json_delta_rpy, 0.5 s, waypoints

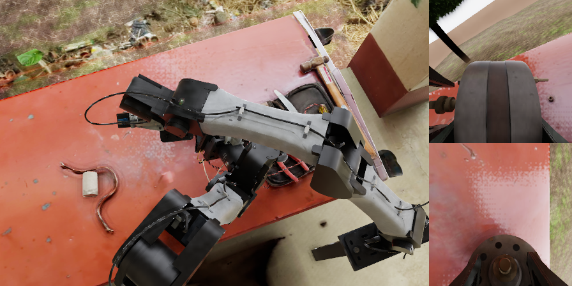R 408 58 105, 50 -1 -86, 84 -21 49, 54. L 375 -21 80, 97 14 -19, 3 -89 -46, 74. Camera 48 89 826, 34 -12 -93, -34 -94 0

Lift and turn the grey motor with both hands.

{"right": {"position": {"x": -26.1, "y": -2.6, "z": 41.0}, "rotation": {"roll": 0.5, "pitch": -0.7, "yaw": 0.6}, "grip": 0.60}, "left": {"position": {"x": -1.2, "y": 2.1, "z": 2.9}, "rotation": {"roll": -1.0, "pitch": -0.6, "yaw": 0.5}, "grip": 0.36}}
